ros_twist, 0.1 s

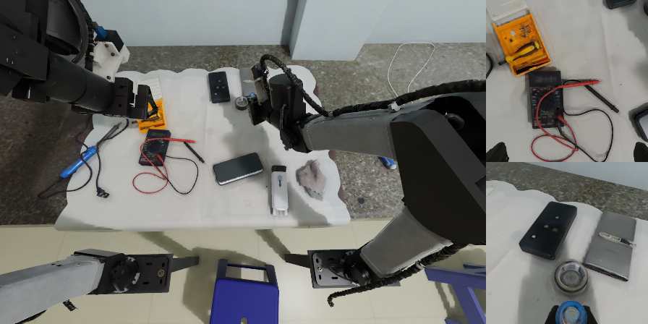R 461 -45 102, 80 41 -44, 46 -89 0, 18. L 330 226 224, 45 -9 -89, -14 -99 3, 93. Camera 42 -6 552, 42 -1 -91, -2 -100 0

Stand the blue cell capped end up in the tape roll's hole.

right_twist: {linear: {x: 0.000, y: 0.000, z: 0.000}, angular: {x: 0.00, y: 0.00, z: 0.00}}
right_gripper: {position: 0.012}
left_twist: {linear: {x: 0.000, y: 0.000, z: 0.000}, angular: {x: 0.00, y: 0.00, z: 0.00}}
left_gripper: {position: 0.093}
